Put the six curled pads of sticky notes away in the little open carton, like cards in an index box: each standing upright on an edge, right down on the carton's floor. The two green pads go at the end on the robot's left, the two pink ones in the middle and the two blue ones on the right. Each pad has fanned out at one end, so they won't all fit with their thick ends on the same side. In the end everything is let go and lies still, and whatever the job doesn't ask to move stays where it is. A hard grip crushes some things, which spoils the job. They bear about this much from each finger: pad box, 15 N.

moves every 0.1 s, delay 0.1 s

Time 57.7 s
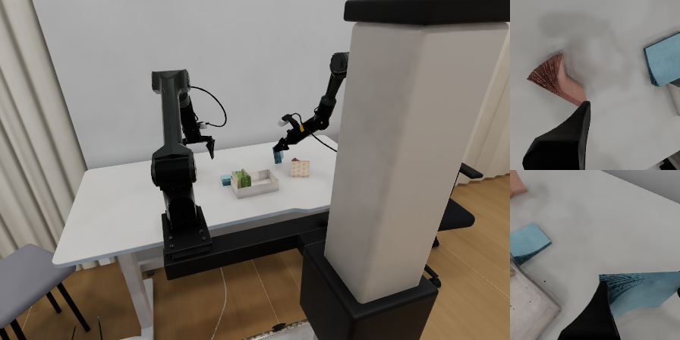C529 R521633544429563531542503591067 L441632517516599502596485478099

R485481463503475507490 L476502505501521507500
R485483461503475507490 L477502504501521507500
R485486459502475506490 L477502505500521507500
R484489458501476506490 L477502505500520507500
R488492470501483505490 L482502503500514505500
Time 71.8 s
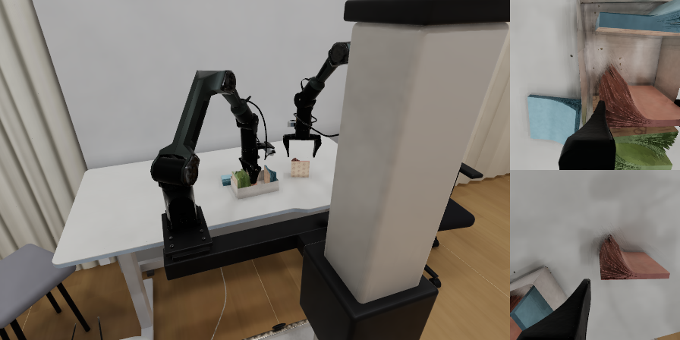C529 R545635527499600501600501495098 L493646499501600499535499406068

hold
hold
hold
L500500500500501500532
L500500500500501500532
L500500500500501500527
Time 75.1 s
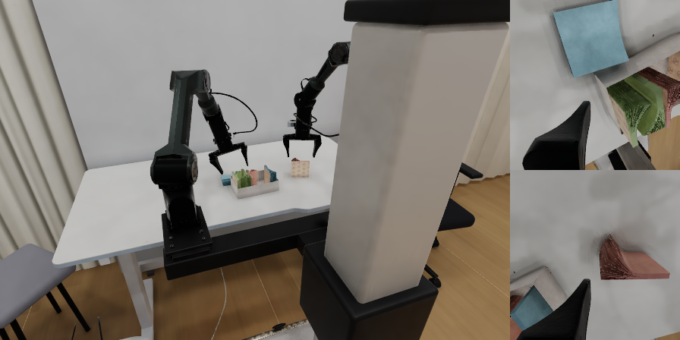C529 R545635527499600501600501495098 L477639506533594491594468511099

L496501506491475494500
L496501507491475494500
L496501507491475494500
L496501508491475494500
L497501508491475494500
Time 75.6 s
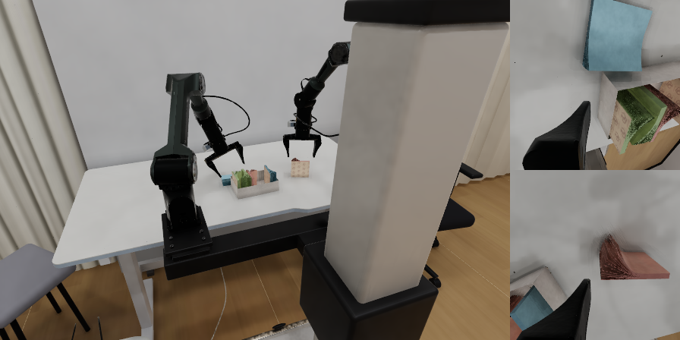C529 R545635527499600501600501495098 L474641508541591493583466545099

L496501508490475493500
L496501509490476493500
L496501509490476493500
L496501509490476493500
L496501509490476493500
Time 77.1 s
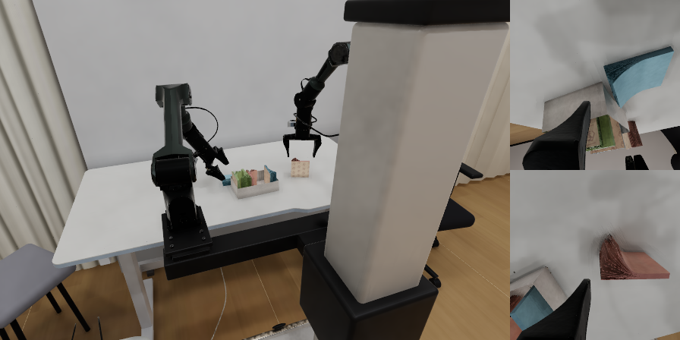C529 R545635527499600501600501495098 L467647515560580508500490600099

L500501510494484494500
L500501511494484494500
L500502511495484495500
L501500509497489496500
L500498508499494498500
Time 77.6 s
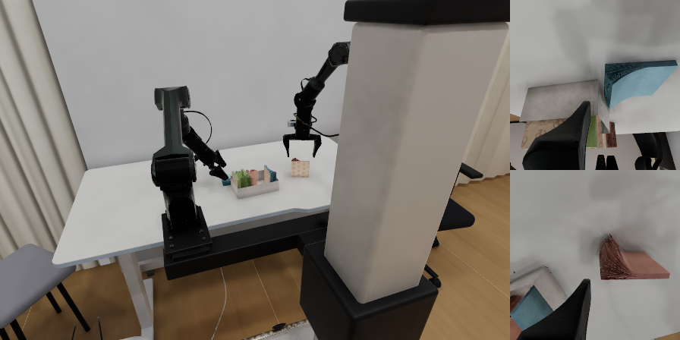C529 R545635527499600501600501495098 L467648517562578513481499598099

L501498505499497498500
L501498504
L501498504
L501497504
L501497503
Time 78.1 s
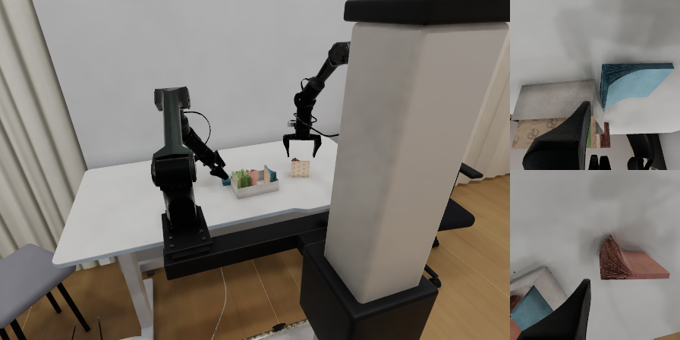C529 R545635527499600501600501495098 L467648518562577514478500598099

L501497502
L501498500
hold
hold
hold
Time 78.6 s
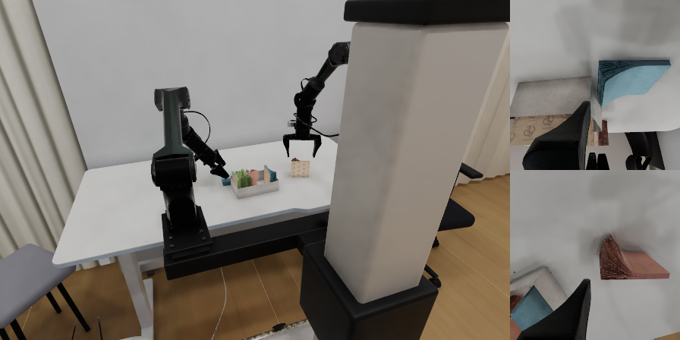C529 R545635527499600501600501495098 L467648518563577514478500598099

hold
hold
L501509500
L501515500
L501518500
L500517501
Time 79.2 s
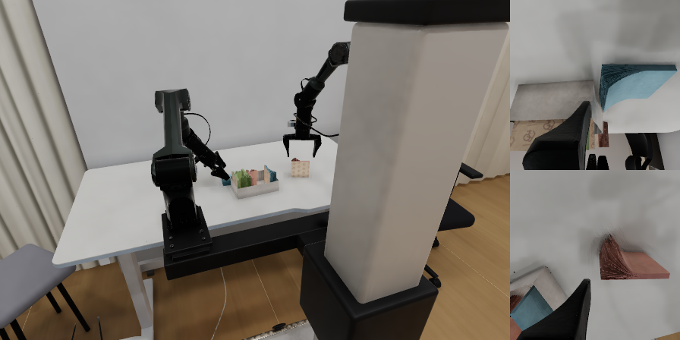C529 R545635527499600501600501495098 L468651518564576513478502597099

L499514503
L498512505
L498511505503499502500
L498510504503499502500
L498510504
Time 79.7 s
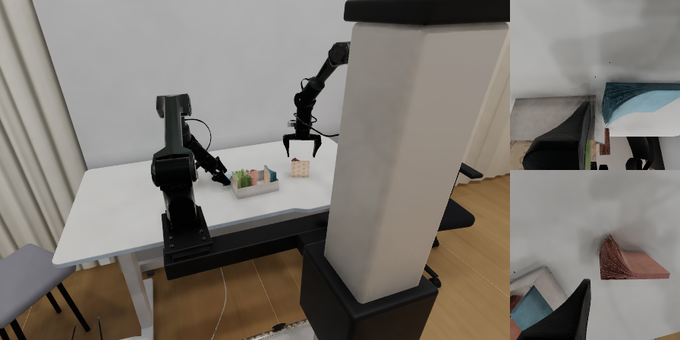C529 R545635527499600501600501495098 L468656518564576514477501597099

L498509502
L498507502
L498504503
L498502503
L498502503
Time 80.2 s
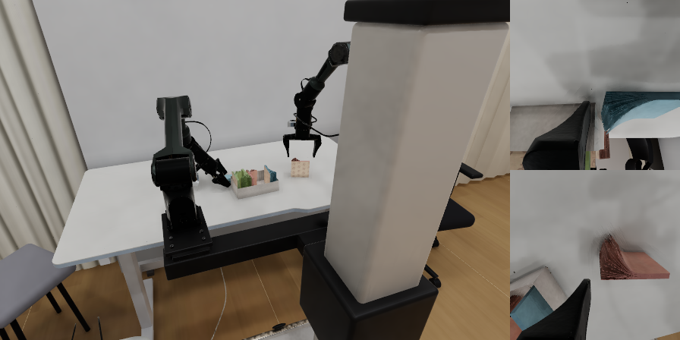C529 R545635527499600501600501495098 L468657518564576514477501597099

L498502503
L498502502
L498502502
hold
hold
hold
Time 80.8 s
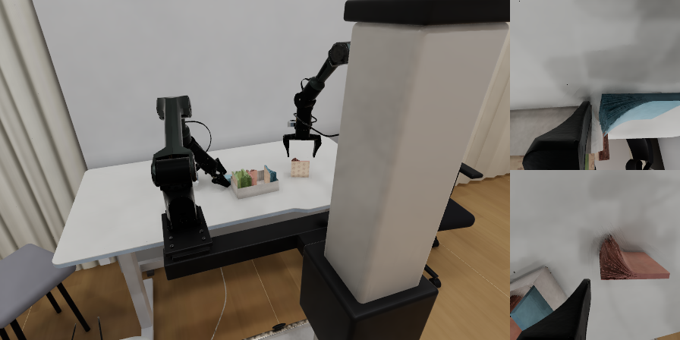C529 R545635527499600501600501495098 L468658518563576515477499597099

hold
L500501500499500500460
L500501500499500500460
L500501499499501500460
L500502497499501500460
L500501497499501500460
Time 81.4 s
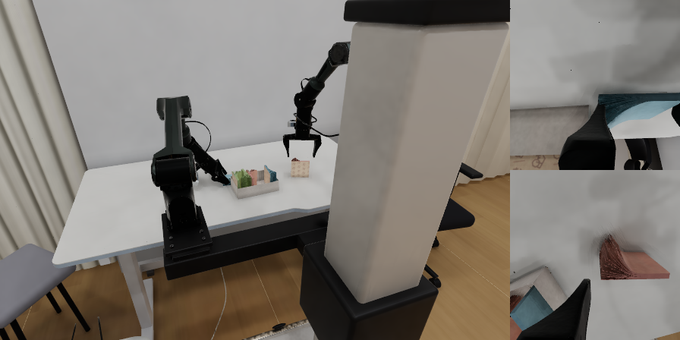C529 R545635527499600501600501495098 L467658519563576516477499597068

L500502497499501500460
L500485497
L501467498
L501456497
L502447500
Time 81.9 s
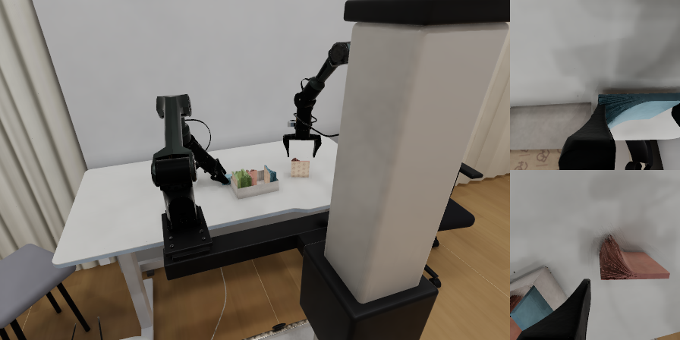C529 R545635527499600501600501495098 L467653518561578515477500597068

L505453504505506503490
L508463506508510508490
L510470507511514513490
L511473509513515515490
L509475511514515516490
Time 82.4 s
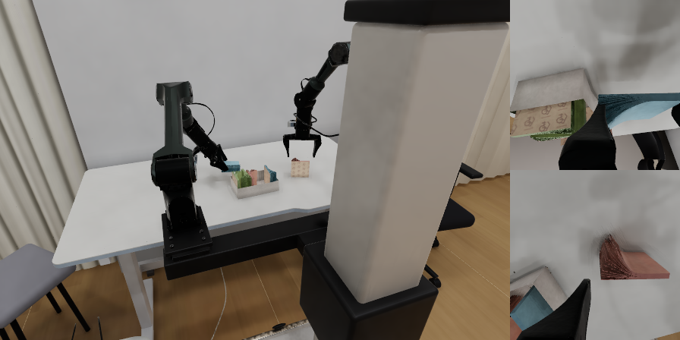C529 R545635527499600501600501495098 L468641521554583514490489599068

L508476512514514516490
L508479512514515517490
L508481512514515517490
L509482511514515517490
L509483511515515517490
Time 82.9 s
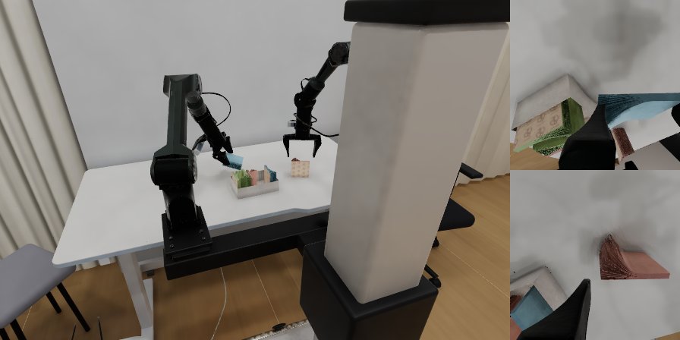C529 R545635527499600501600501495098 L472636525537591518516474595068

L510483510514515516490
L510484509514515516490
L511484509514515516490
L511485508515515516490
L511485508515516516490
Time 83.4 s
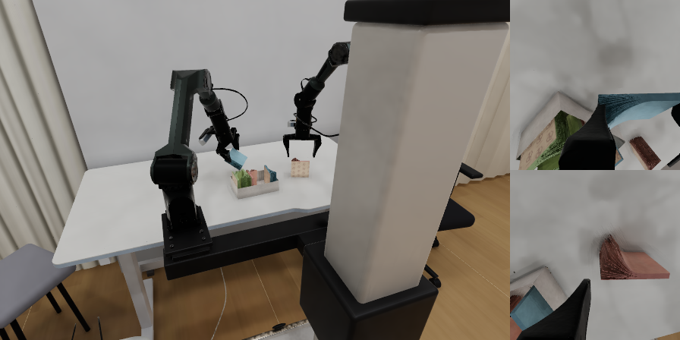C529 R545635527499600501600501495098 L476634527521594526543467584068

L512484508515516515490
L512484509516517514490
L512484508516517513490
L513484508516518512490
L513484507516519510490
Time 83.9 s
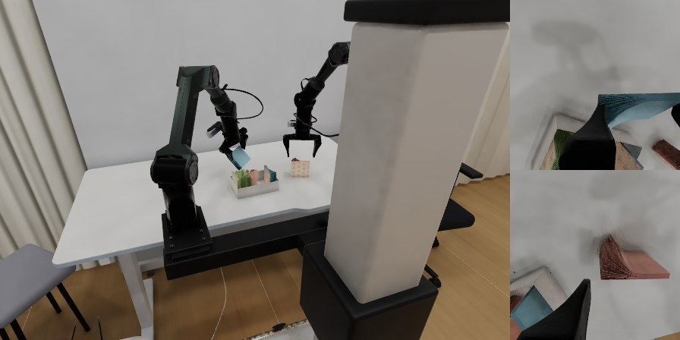C529 R545635527499600501600501495098 L479633529509592539568466565068

L514484506517520508490
L515484505517521506490
L516484504518522505490
L516483504518522504490
L516483503519522503490
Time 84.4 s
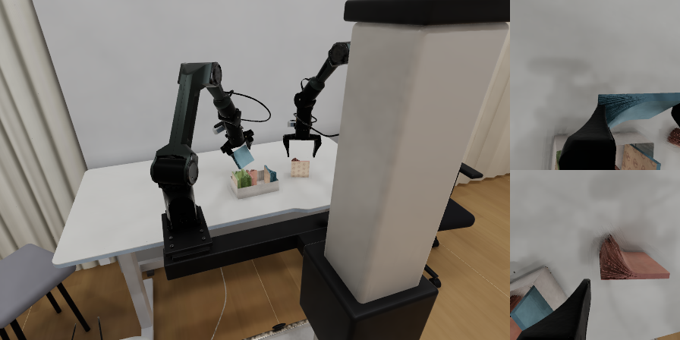C529 R545635527499600501600501495098 L484632529514584552585463537068

L516482502519522502490
L516481500519522502490
L514480499519522502490
L512480498518522502490
L512479497518522503490
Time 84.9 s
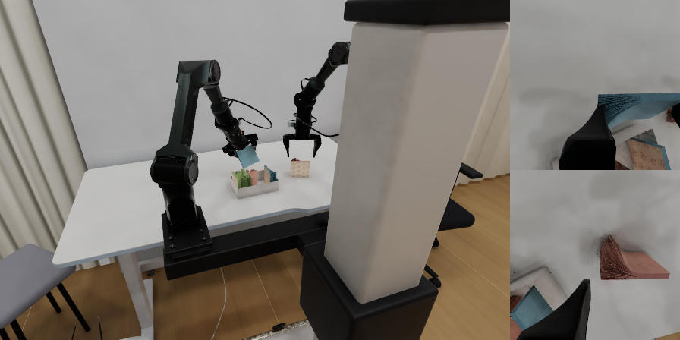C529 R545635527499600501600501495098 L490630527529573562593462502068

L512478496517523503490
L512477495516523503490
L512477493515524503490
L512478492514524504490
L512479490513524504490
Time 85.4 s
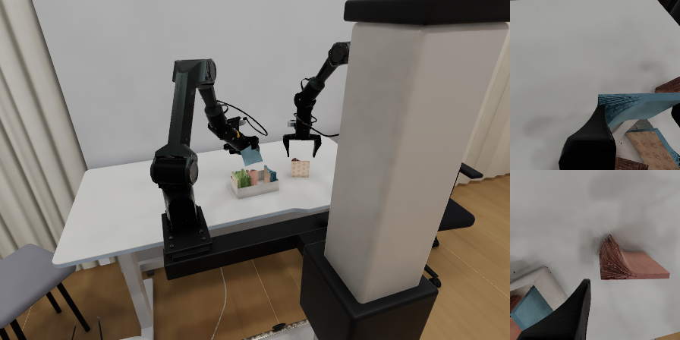C529 R545635527499600501600501495098 L494627524545565561589469467068

L512480489512524504490
L512481488511525504490
L512483487511525504490
L512484487510525504490
L513484489510524504490
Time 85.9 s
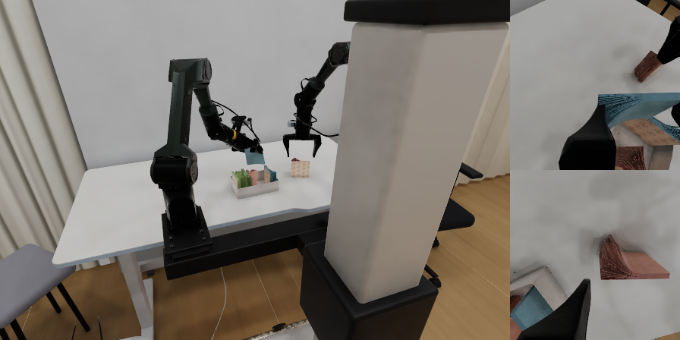C529 R545635527499600501600501495098 L498625518560563549574480435068

L513485489510524504490
L514487488510524504490
L513490487509523504490
L512492488507520503490
L509494490506517503490
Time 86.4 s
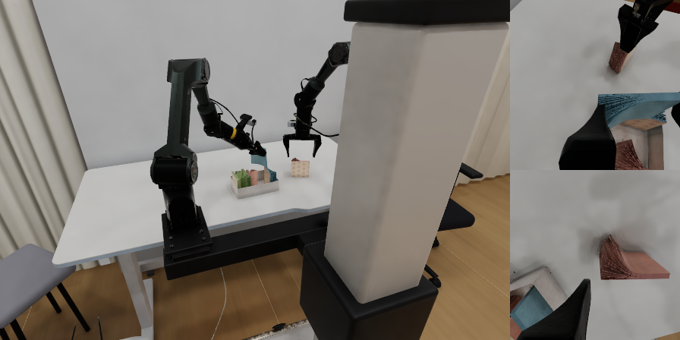C529 R545635527499600501600501495098 L503623512570563534550492414068

L508495492505514502490
L507495493504511501490
L507495494504510500490
L508495494504510500490
L508495494504511501490
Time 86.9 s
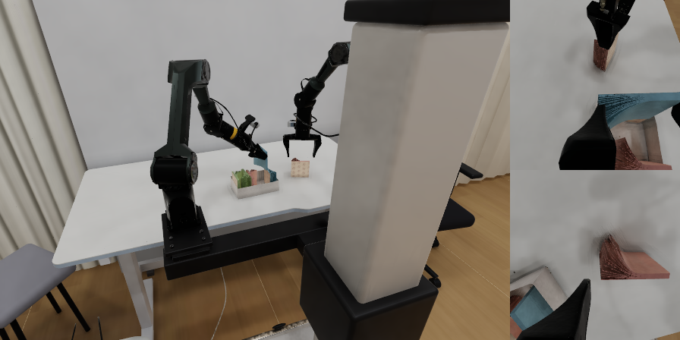C529 R545635527499600501600501495098 L505624509572565525536497407068

L507495495503508500490
L506494497502505499490
L505493499502503499490
L505493501
L504493501
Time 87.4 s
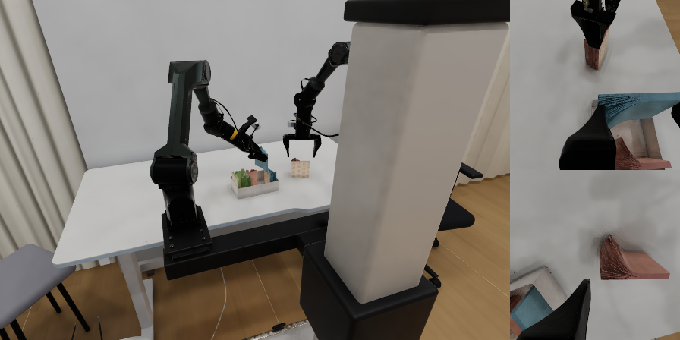C529 R545635527499600501600501495098 L506625507572566522530498405068

L504492501
L504493501
L503494501
L502495502
L500496502
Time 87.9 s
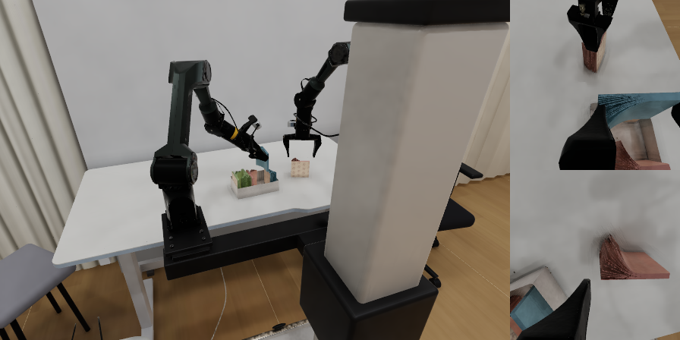C529 R545635527499600501600501495098 L507624507573565521528499404068

L500496502
L500497502
L500498502
L500499501
hold
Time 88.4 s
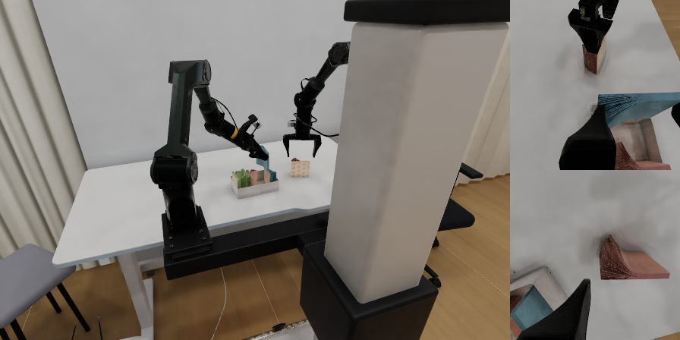C529 R545635527499600501600501495098 L507623508573564522529499404068

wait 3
R500515500 L498501500
R500530500 L497502500
R500539501 L497503499
R499528502 L497505500
R499514503 L496507501
R498503503 L496510500
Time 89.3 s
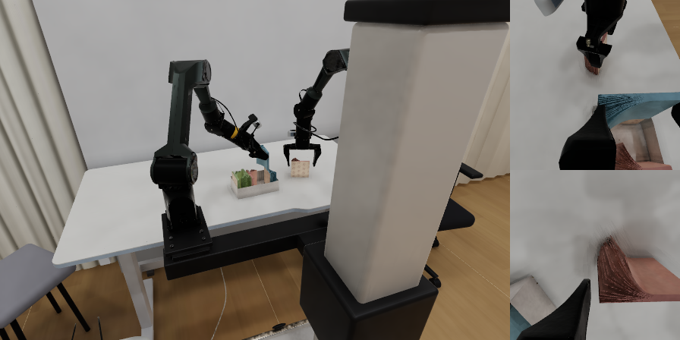C529 R545646525501600499600499495098 L507623508573564522528501404068

R498500503 L496513500
R499500503 L497517500
R499500502 L497521499
R499500502 L497527500
L497533500
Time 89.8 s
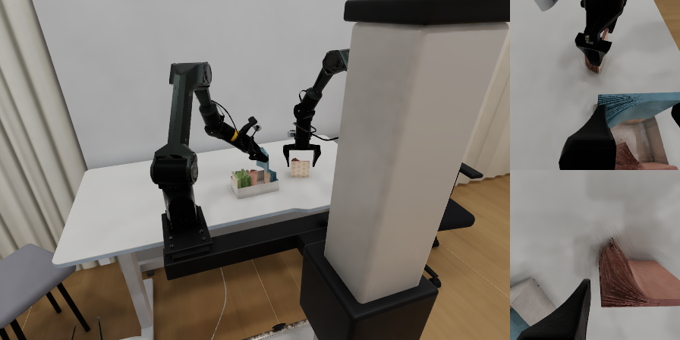C529 R545646526500600500600500495098 L507627508574564522528501404068

L497528500
L497527499
L496525500499500501490
L496525501
L496520500
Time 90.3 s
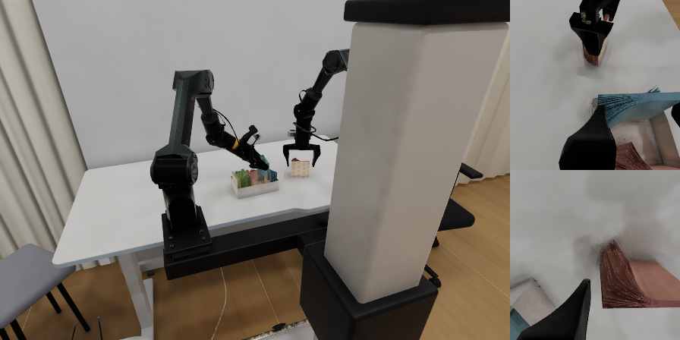C529 R545646526499600501600501495098 L507636508574564521527501404068

L497518500
L497517499
L497518499
L497518499
L497517499
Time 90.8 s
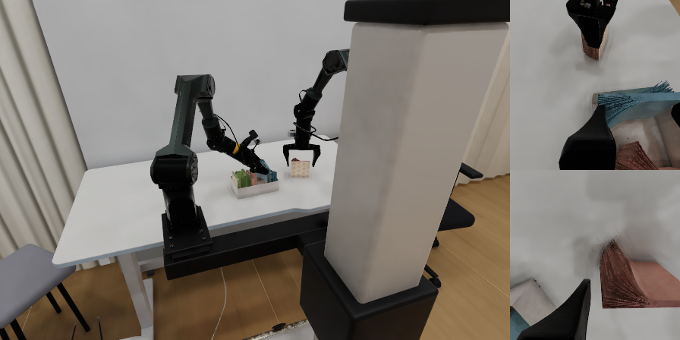C529 R545646526499600501600501495098 L507640508574564521527501404068

L497517499
L497515499
L496513499
L496510498
L496509498
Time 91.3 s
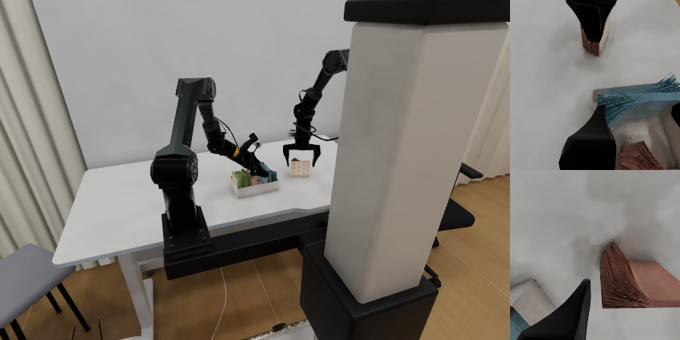C529 R545646526499600501600501495098 L507642508574564521527501404068

L496508498
L496508498
L497507498
L498505499
L498503500
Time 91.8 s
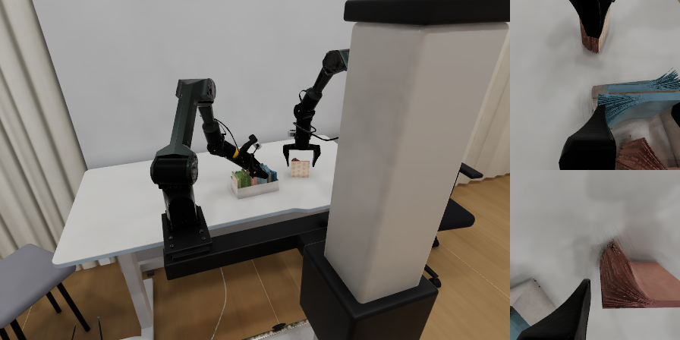C529 R545646526499600501600501495098 L507644508574564521527500404068

L499502500
hold
hold
hold
hold
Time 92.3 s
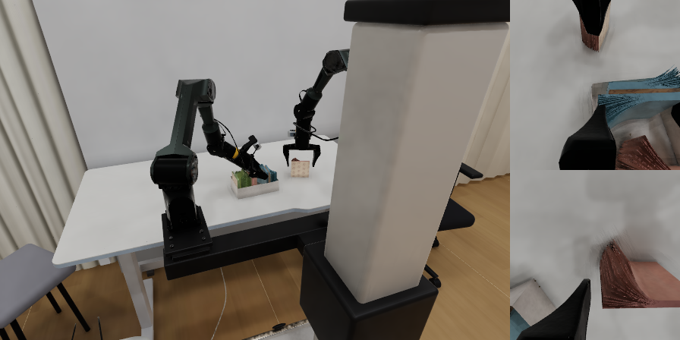C529 R545646526499600501600501495098 L506644508574564521528500404068

R500500500500500500460 L500500500500500500533
R500500500500500500460 L500500500500500500533
R500500500500500500460 L500485500500500500527
R500500500500500500460 L500470500500500500507
R500500500500500500460 L500459500
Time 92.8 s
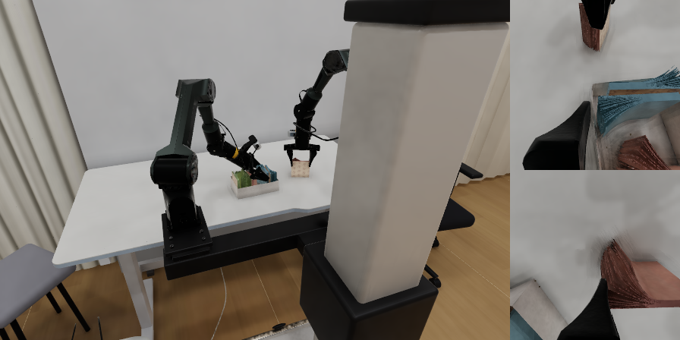C529 R545646526499600501600501495068 L506642509574564522528500404099

R500499500500500500460 L492467501500498500500
L483480502499496500500
R500485500 L477490503498495500500
R500470500 L474494504498495500500
R500468500 L481494502499496500500
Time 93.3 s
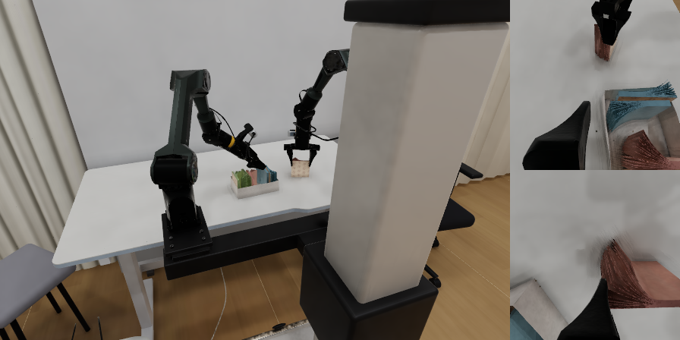C529 R544643527499600501600501495068 L500633512572564527534501406099

R496471498500492500490 L481494501499497500500
R492478495499484499490 L480493502499496499500
R488479494499477499490 L476494503499495499500
R484478494500475499490 L474494504500495499500
R482477494500474500490 L474495504500495499500
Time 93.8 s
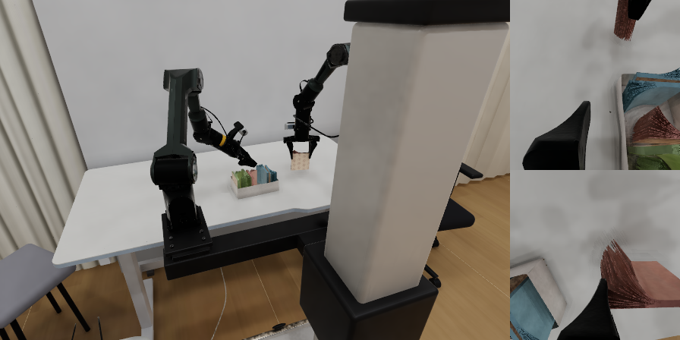C529 R543635525500600500599500514068 L490632515569565532542501409099

R481477494500474500490 L474495503500495499500
R481478493500474500490 L475496503500495499500
R480478493500474501490 L475497503500495499500
R480478492500474501490 L476498503500495499500
R479478492501474501490 L476500504500495499500
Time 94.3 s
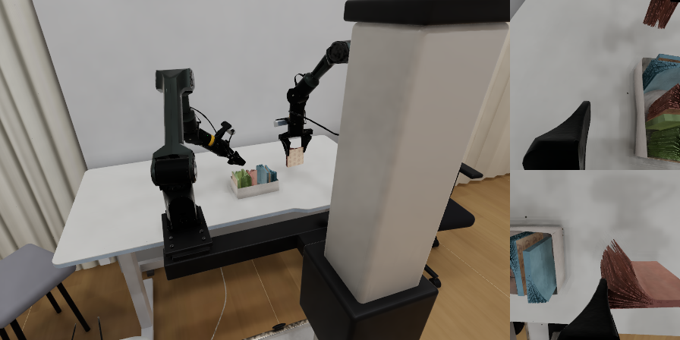C529 R537629523501600500588499548068 L479633518565565539550501414099

R479479491501474501490 L476502504501495499500
R479480491501474501490 L476505504501495499500
R479481491500474500490 L476508504501495500500
R478481491500474500490 L476510504500496500500
R477483490500474501490 L476511504501496500500
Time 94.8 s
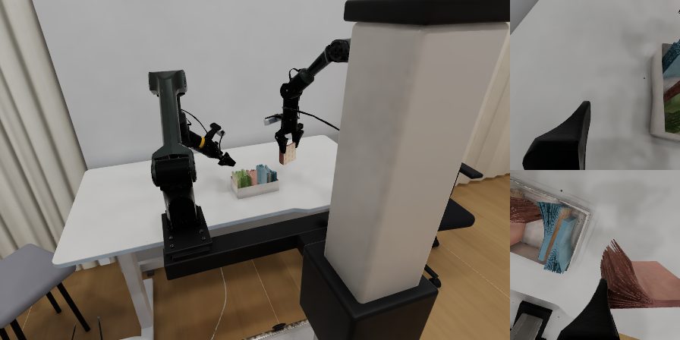C529 R530624520501600500566499575068 L468635520562565544557502418099

R476485489500474501490 L477513504501495500500
R476487488500474501490 L478515503500495500500
R475489488500474501490 L478516503500495500500
R475492487500474501490 L477517502500495501500
R476495486499474500490 L477518501500495501500
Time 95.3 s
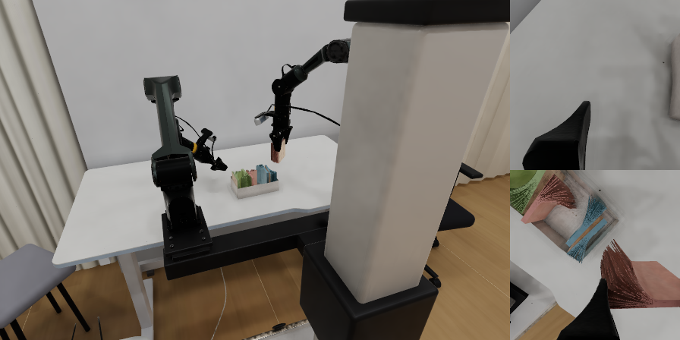C529 R521620516499600502536499593068 L459642521558565549563502422099

R476497485499474500490 L484512500500497501500
R476498485499474500490 L491506500
R476498485499474500490 L497502500
R476499485499474500490
R477500485500474500490
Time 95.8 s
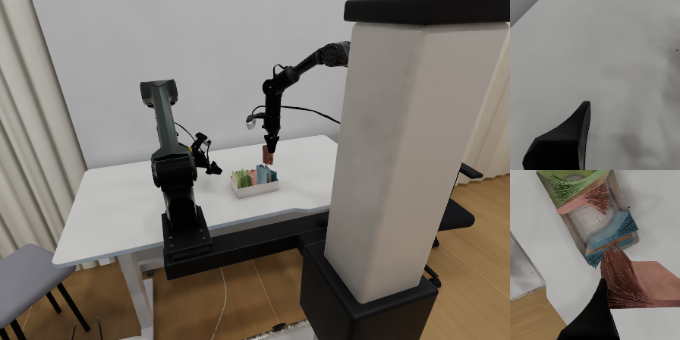C529 R512620512499600501501499600068 L454644521556566550566502424099

R477501485500474500490
R484501488499482500490
R486502490499484500490
R487502491499485500490
R487502490499484500490
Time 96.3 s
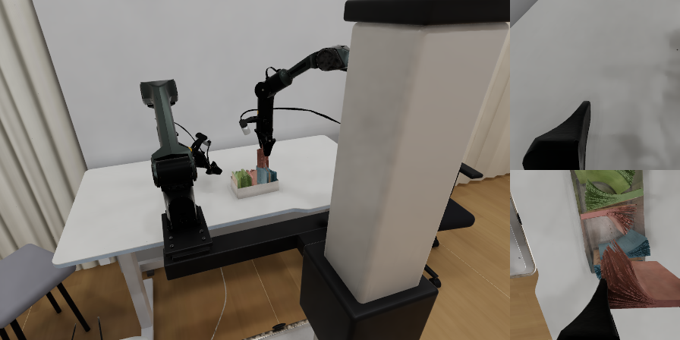C529 R506621508498600501475498597068 L454645521556566550565503424099

R489501491499488500490
R491501492499490500490
R492502492499491499490
R491502492500490499490
R491503491500489499490
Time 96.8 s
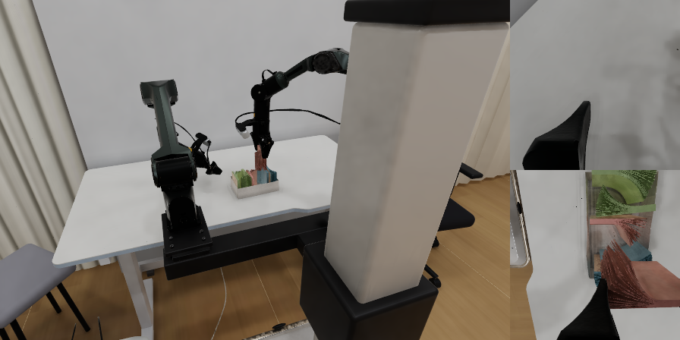C529 R503623506499600501462499592068 L454645521556566550565503424099

R491503492500488499490
R494501495500492500490
R496499497500495500490
R498498498
R498498498
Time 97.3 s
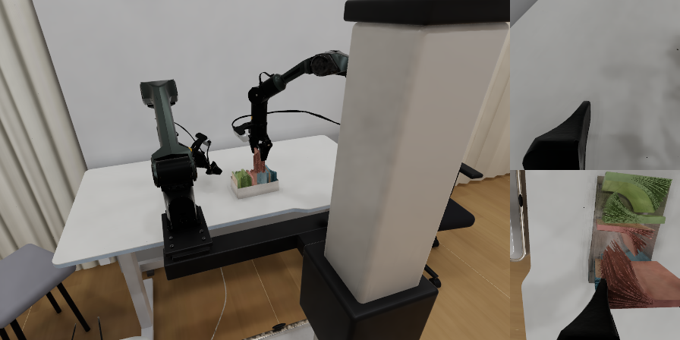C529 R501624505499600501454499589068 L454645521556566550565503424099

R498498498
R498498498
R498498498
R498498498
R499499499
hold
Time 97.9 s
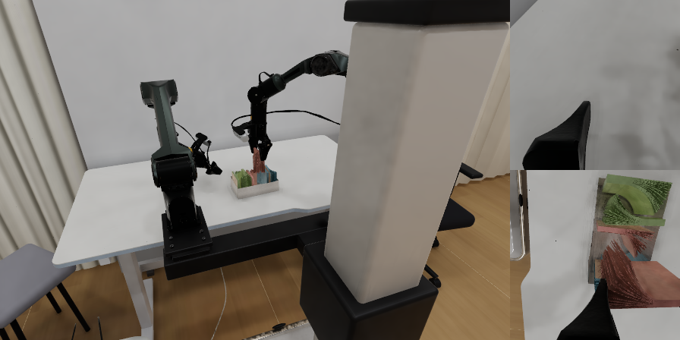C529 R501624504499600501453499588068 L454645521556566550565503424099

hold
hold
R500501503499498500490
R501503507500496500490
R501504507500496500490
R502505505
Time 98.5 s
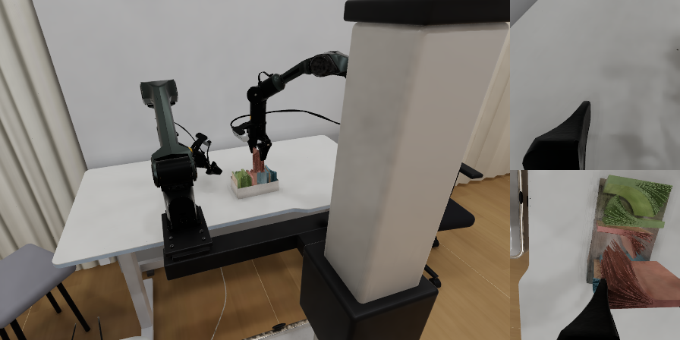C529 R500624505499600501449499586068 L454645521556566550565503424099

R502505503
R501504502
R500506502
R500509502
R500513503
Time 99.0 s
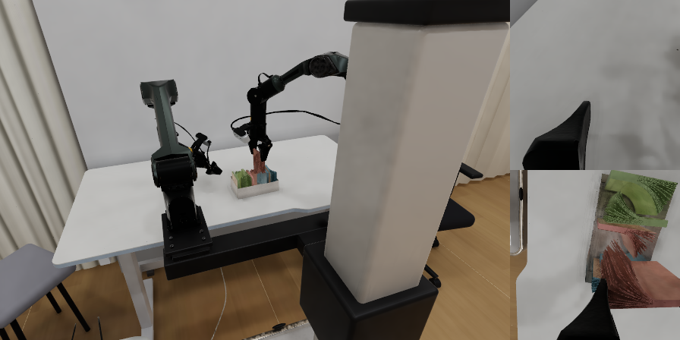C529 R501625505500600500448500585068 L454645521556566550565503424099

R500516503
R500523503
R500528503500500501490
R501523503
R502527501
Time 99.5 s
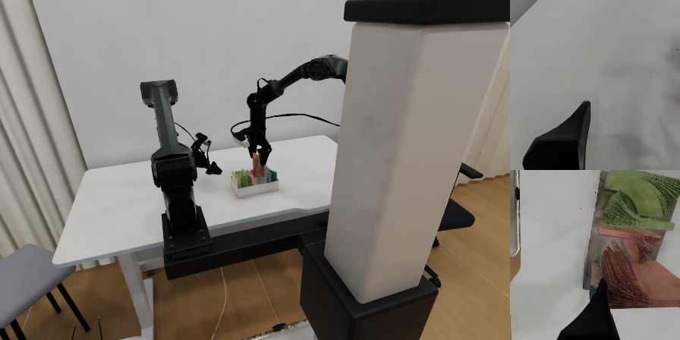C529 R500630506499600501448499585068 L454645521556566550565503424099

R502533500
R503536499499500499490
R504535497
R504538494
R505540490497499498490
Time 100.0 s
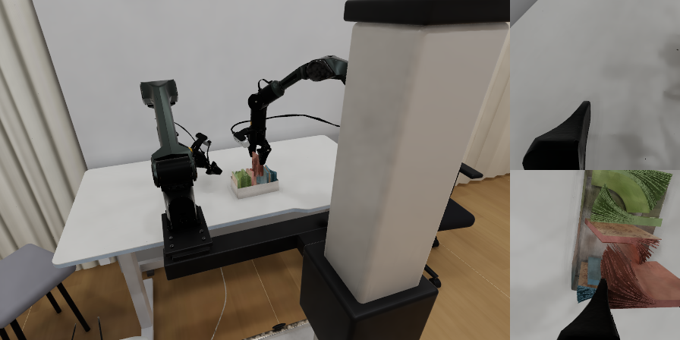C529 R499631511495600505448494585068 L454645521556566550565503424099

R506541485496499497490
R507537483495499496490
R506532486496500497490
R506535486496500497490
R506535486496500497490
R506535486496500497490
R506535486496500497490
R506535486496500497490
R506535486496500497490
R506534486496500497490
R506535486496500497490
R506535486496500497490
R506534486496500497490
R506535486496500497490
R506535486496500497490
R507535486496500497490
R507534486496500497490
R507534486496500497490
R500500500500500500490
hold
R501505498
R501505498
R502500498
R503495498
R504486498
R505478498
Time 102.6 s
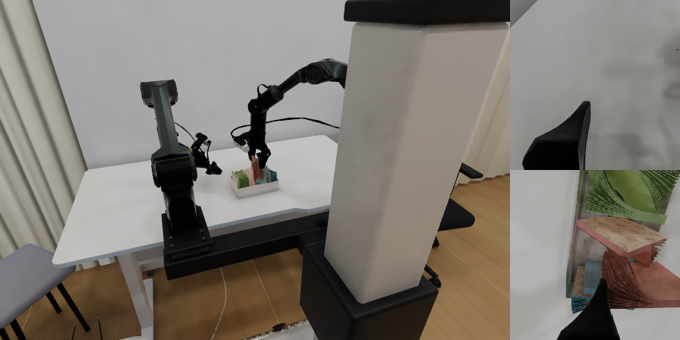C529 R499634510496600504447495585068 L454645521556566550565503424099

R504469496
R503463495
R503461493
R504460491
R503472494
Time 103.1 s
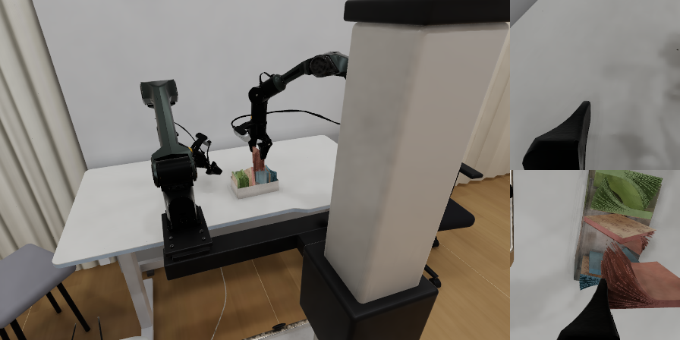C529 R500622508496600504447495584068 L454645521556566550565503424099

R501484496
R501493498
R500496499
R500496499
R500496499
R500496499
